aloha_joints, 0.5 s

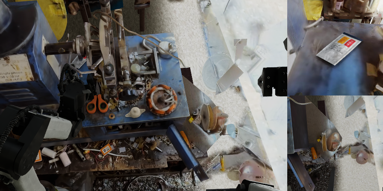R joints -13 78 99 -84 -6 -11, 278 -354 301, 45 0 -89, 0 -100 0, 94. L joints -20 109 35 48 -24 -15, 430 225 44, 91 11 -41, 14 -99 5, 73. Camera -10 6 904, 39 -2 -92, -3 -100 1
[-0.354, 1.909, 0.603, 0.839, -0.426, -0.257, 0.78, -0.225, 1.365, 1.724, -1.472, -0.102, -0.192, 1.00]

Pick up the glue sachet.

[-0.225, 2.142, 0.776, 0.929, -0.207, -0.100, 0.78, -0.225, 1.365, 1.724, -1.472, -0.102, -0.192, 1.00]
